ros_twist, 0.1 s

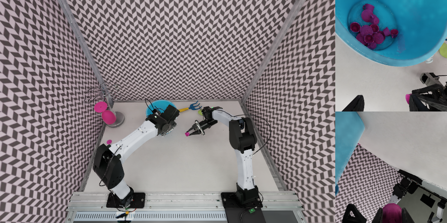R 362 -57 103, -29 86 -42, -72 -48 -50, 22. L 350 80 205, 54 -9 -84, 49 -78 40, 52. Camera -102 65 887, 64 2 -77, 0 -100 -2

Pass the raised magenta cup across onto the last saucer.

right_twist: {linear: {x: -0.009, y: 0.026, z: 0.002}, angular: {x: 0.11, y: 0.08, z: 0.04}}
right_gripper: {position: 0.016}
left_twist: {linear: {x: -0.059, y: -0.043, z: -0.044}, angular: {x: -0.24, y: -0.15, z: 0.14}}
left_gripper: {position: 0.052}
